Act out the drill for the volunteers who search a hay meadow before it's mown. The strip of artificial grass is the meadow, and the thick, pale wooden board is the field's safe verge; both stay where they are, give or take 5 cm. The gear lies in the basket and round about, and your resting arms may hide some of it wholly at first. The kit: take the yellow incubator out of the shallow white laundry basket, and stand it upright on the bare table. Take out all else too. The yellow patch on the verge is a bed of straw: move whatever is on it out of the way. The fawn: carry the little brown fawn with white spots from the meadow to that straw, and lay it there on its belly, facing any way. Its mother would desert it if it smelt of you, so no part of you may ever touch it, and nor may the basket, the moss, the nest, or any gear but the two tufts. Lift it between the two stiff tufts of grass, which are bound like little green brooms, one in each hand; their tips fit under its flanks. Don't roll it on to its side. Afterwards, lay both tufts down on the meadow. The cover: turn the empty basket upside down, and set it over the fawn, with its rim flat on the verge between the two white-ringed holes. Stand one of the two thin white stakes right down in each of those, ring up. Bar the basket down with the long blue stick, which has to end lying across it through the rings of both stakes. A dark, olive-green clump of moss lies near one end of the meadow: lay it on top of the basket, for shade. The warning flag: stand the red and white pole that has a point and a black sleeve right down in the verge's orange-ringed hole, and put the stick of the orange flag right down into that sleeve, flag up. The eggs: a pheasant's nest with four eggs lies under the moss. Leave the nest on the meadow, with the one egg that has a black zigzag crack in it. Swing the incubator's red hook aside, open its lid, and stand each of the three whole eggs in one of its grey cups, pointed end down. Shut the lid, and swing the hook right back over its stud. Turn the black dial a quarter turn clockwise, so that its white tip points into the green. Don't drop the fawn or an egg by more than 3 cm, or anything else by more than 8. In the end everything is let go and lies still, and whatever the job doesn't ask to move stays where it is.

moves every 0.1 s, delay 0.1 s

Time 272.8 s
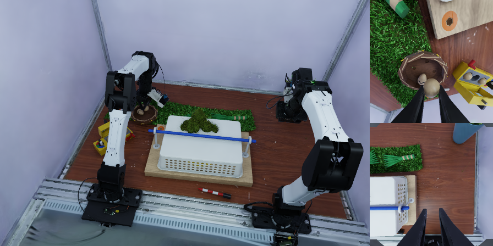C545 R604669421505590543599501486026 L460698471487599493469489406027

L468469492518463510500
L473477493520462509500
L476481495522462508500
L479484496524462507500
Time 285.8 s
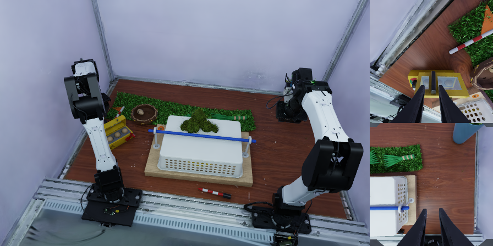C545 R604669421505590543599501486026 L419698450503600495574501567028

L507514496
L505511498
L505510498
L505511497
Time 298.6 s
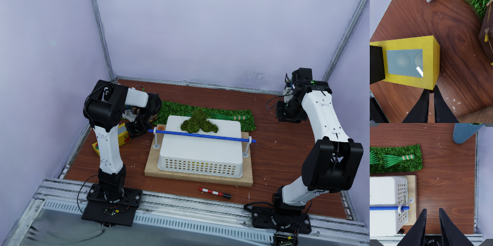C545 R604669421505590543599501486026 L451716437463592513572520566011

L505494507520502479500
L505494507520502479500
L505494507520502478500
L505494507519502478500
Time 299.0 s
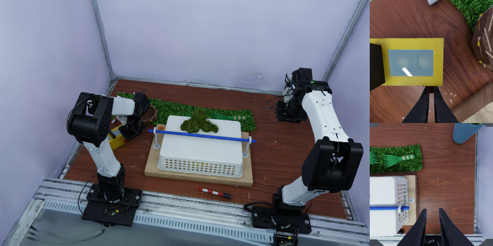C545 R604669421505590543599501486026 L450714436481594530573493568011

L506494507519503478500
L505495506519504479500
L505495505520504479500
L505495505520504479500
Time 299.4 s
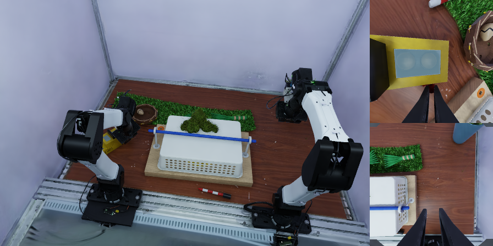C545 R604669421505590543599501486026 L449713436499589546568467565011

L506496505520504479500
L507496505517505482500
L508497504514506485500
L509497504509506490500
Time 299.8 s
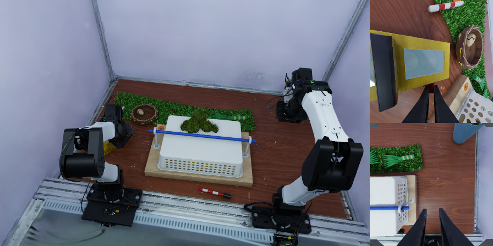C545 R604669421505590543599501486026 L448712436512579559560446559011

L509497504507506494500
L509498504505505497500
L508498504504505497500
L508498504504505497500
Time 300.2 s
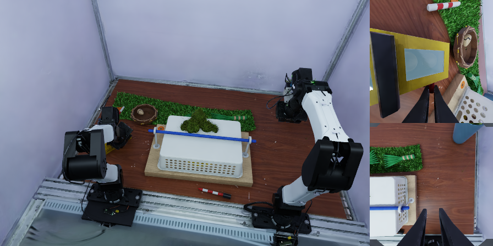C545 R604669421505590543599501486026 L448712436515578561559443558010

L508498504504505497500
L508498504504504498500
L507498503503504498500
L504498502502502499500
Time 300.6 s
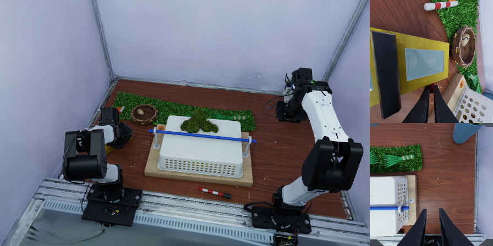C545 R604669421505590543599501486026 L448712436517576563559441555010

L503498501
L502498501
L502498501
L502498501
L501498501
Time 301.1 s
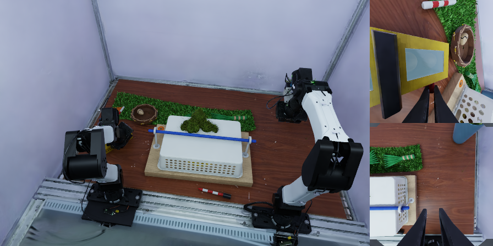C545 R604669421505590543599501486026 L449712436518576563559441554010

L501498501
hold
hold
L499498501
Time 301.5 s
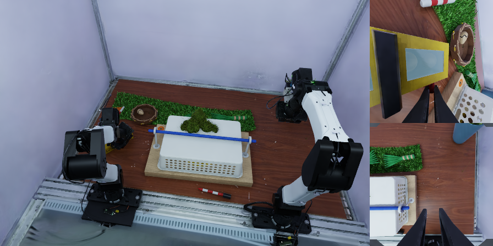C545 R604669421505590543599501486026 L449712436519576563560440554010

L499498501
L499498501
L499498501500500500514
L499499501500500500514
L498499501500499500510
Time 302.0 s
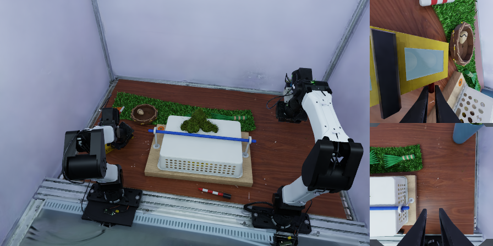C545 R604669421505590543599501486026 L450712436520575563559440553023

L497499501
L496499501
L496499501
L495492495
L493484488
L489472483498500502500
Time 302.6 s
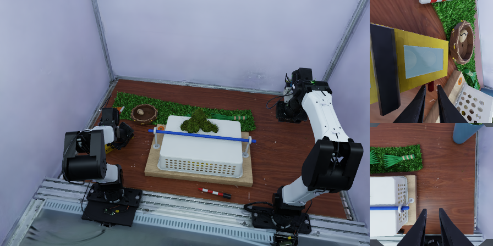C545 R604669421505590543599501486026 L450710435519575563559440554024

L487466480496501502500
L482464480486503504500
L478466480478505506500
L468477479468507509500
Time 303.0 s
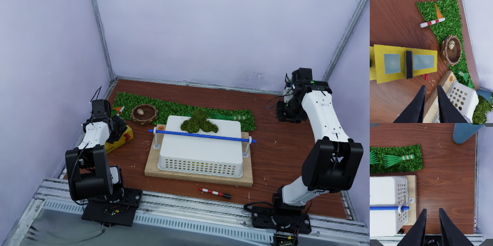C545 R604669421505590543599501486026 L442694434514577563560443556024

L461491475460508511500
L455513469454509513500
L453525465452509513500
L460535466459509512500
